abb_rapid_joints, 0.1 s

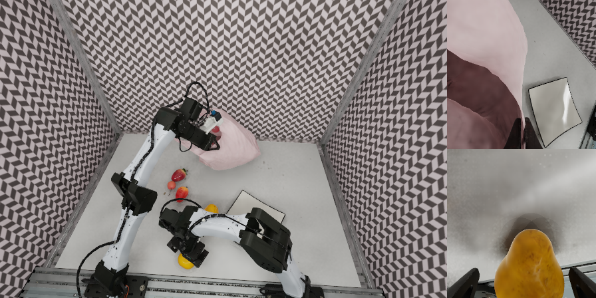R joints 69 118 86 -56 -15 97, 100 78 31, -23 12 -97, -47 -88 0, 92. L joints -27 138 164 -82 28 4, 442 -8 259, 22 -65 -73, -69 -63 36, 3. Camera -116 -48 881, 66 2 -75, 5 -100 2
T_ROB_R: MoveAbsJ [69.2,118.2,86.2,-56.0,-14.6,97.2], vmax, fine, tool0;
T_ROB_R: g_MoveTo 92.4;
T_ROB_L: MoveAbsJ [-27.0,138.1,163.7,-81.7,28.1,4.0], vmax, fine, tool0;
T_ROB_L: g_MoveTo 2.6;

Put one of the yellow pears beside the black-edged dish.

T_ROB_R: MoveAbsJ [69.6,118.5,85.7,-56.1,-14.2,97.7], vmax, fine, tool0;
T_ROB_R: g_MoveTo 51.1;
T_ROB_L: g_MoveTo 0.0;
